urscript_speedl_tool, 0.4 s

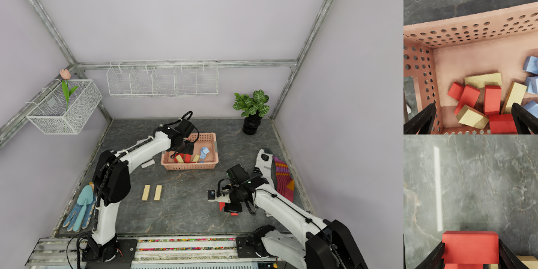R 97 744 210, -39 92 1, 2 0 100, 58. L -112 696 477, -2 91 42, 99 8 -11, 93. Camera 790, 0 77 64, 100 0 0

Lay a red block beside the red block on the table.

speedl(in_tool([-0.007, -0.012, 0.005, 0.01, 0.01, -0.03]), a=5) # right
rq_move(210) # right
speedl(in_tool([0.001, 0.005, 0.015, 0.00, 0.00, 0.00]), a=5) # left
rq_move(0) # left
